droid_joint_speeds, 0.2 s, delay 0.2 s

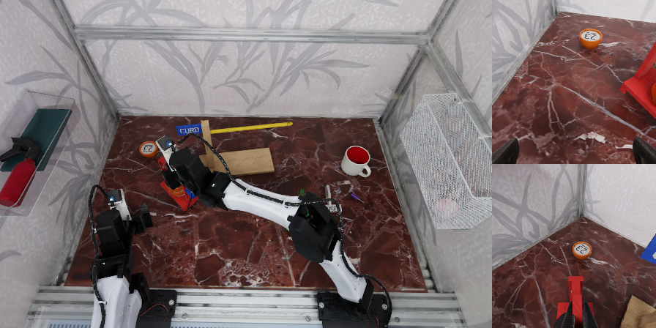R joints 61 128 109 -4 15 6, 355 242 227, 67 65 -36, 70 -71 1, 7. L joints 14 27 12 -15 -1 -1, 240 366 124, 84 22 -49, 26 -97 0, 96. Camera -146 6 945, 57 0 -82, 2 -100 1

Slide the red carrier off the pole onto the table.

[0.00, 0.04, -0.07, 0.12, 0.00, 0.01, 1.00, 0.00, 0.00, 0.00, 0.00, 0.00, 0.00, 0.00]
